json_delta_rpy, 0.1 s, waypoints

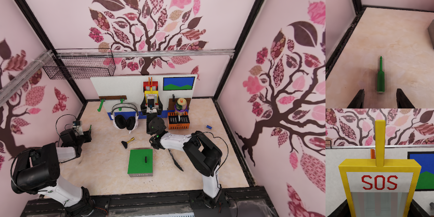R 442 -24 319, 95 0 32, 0 -100 -1, 70. L 406 430 58, 85 14 -50, 16 -99 0, 42. Camera -73 -51 817, 66 -4 -75, -5 -100 1

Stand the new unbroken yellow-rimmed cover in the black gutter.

{"right": {"position": {"x": 5.8, "y": 1.7, "z": -6.0}, "rotation": {"roll": -0.6, "pitch": 1.0, "yaw": 0.3}, "grip": 0.56}, "left": {"position": {"x": 13.8, "y": 4.0, "z": -4.7}, "rotation": {"roll": 0.4, "pitch": -0.7, "yaw": -0.4}, "grip": 0.47}}
